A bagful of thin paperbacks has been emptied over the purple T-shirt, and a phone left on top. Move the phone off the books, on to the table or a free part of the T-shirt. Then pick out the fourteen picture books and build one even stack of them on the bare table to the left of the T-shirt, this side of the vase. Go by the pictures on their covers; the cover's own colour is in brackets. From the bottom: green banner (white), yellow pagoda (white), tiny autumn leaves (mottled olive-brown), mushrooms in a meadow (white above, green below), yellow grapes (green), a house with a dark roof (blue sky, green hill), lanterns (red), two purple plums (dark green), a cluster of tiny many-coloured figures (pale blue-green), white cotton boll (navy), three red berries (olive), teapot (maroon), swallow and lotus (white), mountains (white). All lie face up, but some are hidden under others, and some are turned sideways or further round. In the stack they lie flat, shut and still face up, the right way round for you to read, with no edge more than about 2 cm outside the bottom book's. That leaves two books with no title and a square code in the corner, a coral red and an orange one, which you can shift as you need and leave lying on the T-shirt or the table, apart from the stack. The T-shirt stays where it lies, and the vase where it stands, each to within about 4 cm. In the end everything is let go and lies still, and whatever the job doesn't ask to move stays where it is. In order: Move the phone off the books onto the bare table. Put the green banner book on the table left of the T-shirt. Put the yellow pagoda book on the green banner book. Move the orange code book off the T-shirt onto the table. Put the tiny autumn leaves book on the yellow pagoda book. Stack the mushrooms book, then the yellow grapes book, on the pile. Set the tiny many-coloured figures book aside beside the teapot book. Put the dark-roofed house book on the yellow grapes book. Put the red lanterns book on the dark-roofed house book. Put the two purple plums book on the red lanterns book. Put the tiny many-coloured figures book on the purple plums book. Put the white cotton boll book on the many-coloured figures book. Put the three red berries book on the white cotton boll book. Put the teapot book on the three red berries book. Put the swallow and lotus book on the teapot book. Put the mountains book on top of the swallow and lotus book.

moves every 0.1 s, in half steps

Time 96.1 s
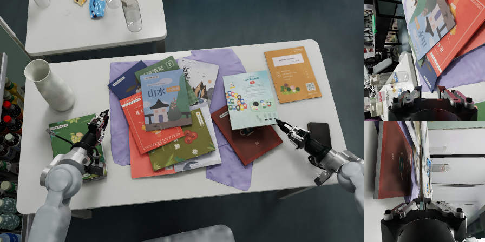C570 R583766345430516570488401511008e642704217 L436760348521548585485588454030e399737196

R502534502490500490519e505486519 L398502425512472502500
R502540502479500480519 L396500426514472503500
R497530504480498478515 L396500426514470501500
R494534499479498480500 L398506425512470500500
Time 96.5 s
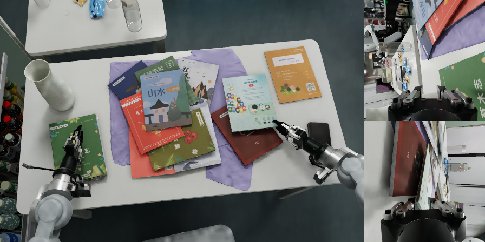C570 R584775345434535567476406524025e643699220 L415759334501538592495592462030e398733175

R519514485488500490500 L398502426514472501500
R542496469 L396502426514472501500e509472418
R518478481498498498500 L392504425512470500500e514476425
R477458504496496497500e511444518 L396504426512470500500
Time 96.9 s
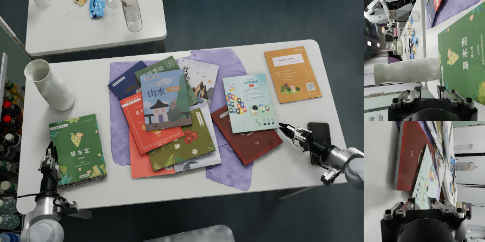C570 R589773342435538565473408527026e645691221 L396758322484529595501596471030e400729160

R423460533500492498500e495514515 L401502431512470500500
R396488546500490498500 L403504431510472500500
R381496553499492504500 L419502445508478499500
R385490560500492502500 L431504453508480499500
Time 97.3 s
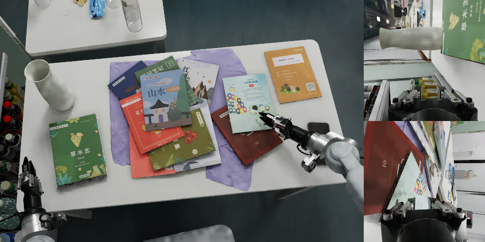C570 R568769353432540561470408527026e640704227 L375757309465519592506598482030e407729150

R385488560502492500500 L455502469506486501500
R389492561500492500500 L473506479502492500500
R392496560500492500500 L487502492
R391494562500492500500 L495504495
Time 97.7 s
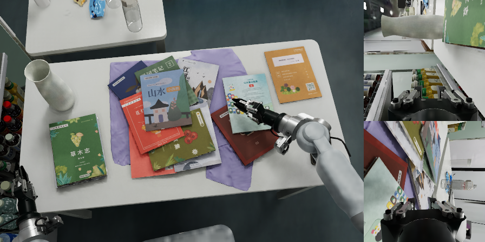C570 R545767365428540557469408524026e629719239 L370757305461517590507599484030e409730148

R392498560498492500500
R392498560500492500500
R398500557500492500500
R401502553498492500500e433510577
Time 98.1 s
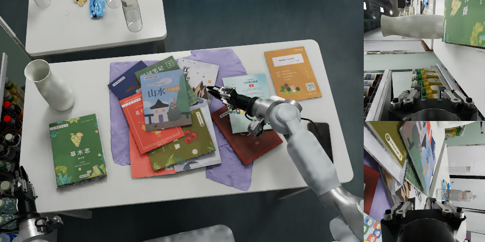C570 R522766377425539553468408522026e614727254 L370757305461517590507598484030e409730148

R421510545e445500565
R439518536498496498500
R464524522
R479516514
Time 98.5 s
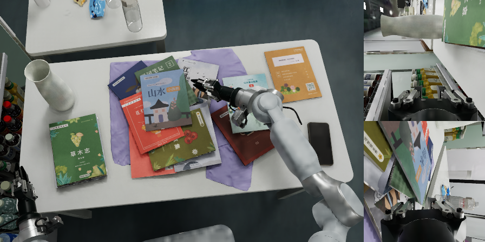C570 R511767383423540550467408522026e605727263 L370757305461517590507598484030e409730148

R493514505
R496510499
R500508498
R500506498
R498506498
R498508498
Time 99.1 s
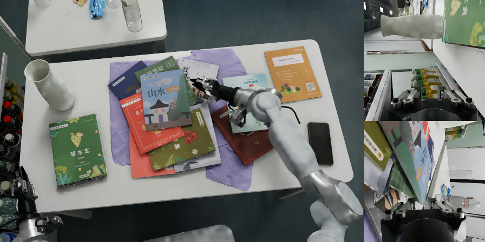C570 R510768384423540551467408522026e604728264 L370757305461517590507598484030e409730148

R500506498
R500504498
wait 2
R494510501502500502500
R489518506505500507500
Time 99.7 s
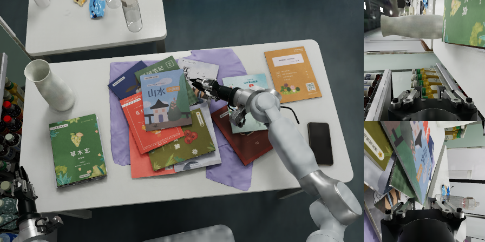C570 R509769385423538551468408521026e603728264 L370757305461517590507598484030e409730148

R485526505504498509500
R487530506503500507500
R486518512
R479506514e488490520
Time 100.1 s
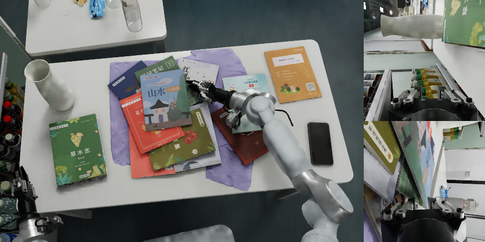C570 R506773385421534551471406519026e599730265 L370757305461517590507598484030e409730148

R478496518e489484525
R483496515
R488498512
R493498507
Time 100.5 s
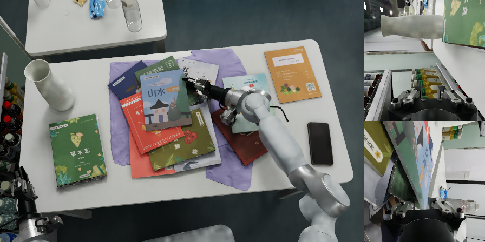C570 R503773388421534551471406519026e597728268 L370757305461517590507598484030e409730148

R492498509
R490498510
R486496512e493488515
R490496510e495486515
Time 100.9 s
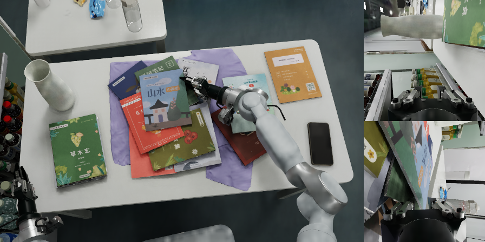C570 R500773389421534551471406519026e595727270 L370757305461517590507598484030e409730148

R495496507502500500474
R501496506502500500474
R501496504500500500485
R500498502500500500494
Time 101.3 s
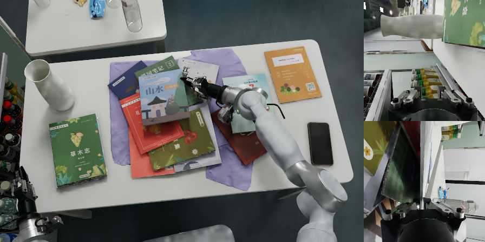C570 R500773390421534551472406518007e595727271 L370757305461517590507598484030e409730148

R500500500500500500494
R500500500500500500494
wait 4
R500494500501500504494
R500486500505500507494
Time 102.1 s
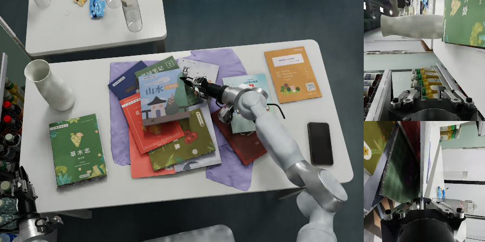C570 R500772390421532552473405517007e595727271 L370757305461517590507598484030e409730148

R500472500510500514494
R502460500513500521494
R506456501514502523495
R504450503516502525495
